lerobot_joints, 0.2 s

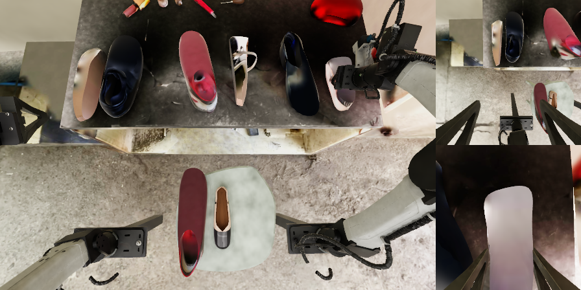R joints -14 122 89 -33 -2 -9, 484 -426 53, 41 -7 -91, -9 -100 3, 64. L joints 12 76 97 -85 5 11, 267 351 314, 45 0 -89, -1 -100 0, 94. Camera 135 2 638, 23 -1 -97, -2 -100 1
{"right_j1.pos": -14.2, "right_j2.pos": 121.6, "right_j3.pos": 89.0, "right_j4.pos": -32.7, "right_j5.pos": -2.0, "right_j6.pos": -9.2, "right_grip.pos": 68, "left_j1.pos": 12.1, "left_j2.pos": 76.2, "left_j3.pos": 97.4, "left_j4.pos": -85.1, "left_j5.pos": 5.5, "left_j6.pos": 11.3, "left_grip.pos": 100}

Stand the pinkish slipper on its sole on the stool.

{"right_j1.pos": -14.4, "right_j2.pos": 122.9, "right_j3.pos": 88.3, "right_j4.pos": -32.9, "right_j5.pos": -2.2, "right_j6.pos": -9.8, "right_grip.pos": 40, "left_j1.pos": 12.1, "left_j2.pos": 76.2, "left_j3.pos": 97.4, "left_j4.pos": -85.0, "left_j5.pos": 5.5, "left_j6.pos": 11.3, "left_grip.pos": 100}
